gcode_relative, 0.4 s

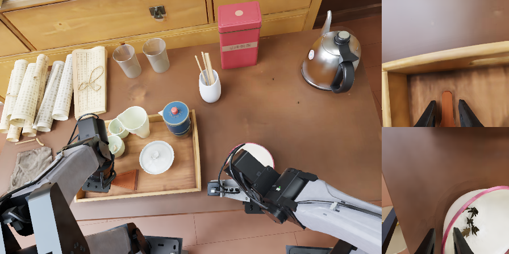R 171 -45 37, 31 17 -93, 95 1 32, 24. L 179 378 23, -2 44 -90, 100 4 -1, 30. Camera 5 -4 714, 44 16 -89, 7 -99 -15

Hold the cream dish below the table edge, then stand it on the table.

T1 G91 G1 X-8.7 Y-7.4 Z20.2 A-0.6 B0.4 C0.0 S26.1
T2 G91 G1 X-1.1 Y-0.4 Z29.2 A-0.1 B0.4 C0.5 S29.9
